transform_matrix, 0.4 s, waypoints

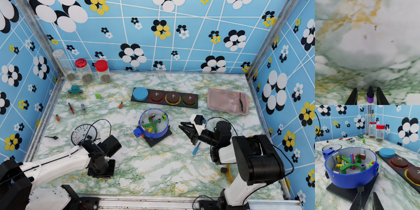R 324 -140 111, 50 86 -13, 87 -50 0, 15. L 129 193 17, -3 1 -100, 2 -100 -1, 26. Camera -93 -31 884, 56 1 -83, 2 -100 1
right matrix: 0.066 0.866 0.496 0.324 0.110 -0.501 0.859 -0.140 0.992 -0.003 -0.128 0.111; gripper: 0.015
left matrix: 0.999 0.022 -0.029 0.129 0.022 -1.000 0.006 0.193 -0.029 -0.007 -1.000 0.017; gripper: 0.026

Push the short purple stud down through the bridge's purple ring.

right matrix: 0.068 0.866 0.496 0.325 0.109 -0.501 0.859 -0.140 0.992 -0.004 -0.128 0.111; gripper: 0.014
left matrix: 1.000 0.021 -0.007 0.134 0.021 -1.000 -0.010 0.188 -0.007 0.010 -1.000 0.016; gripper: 0.027
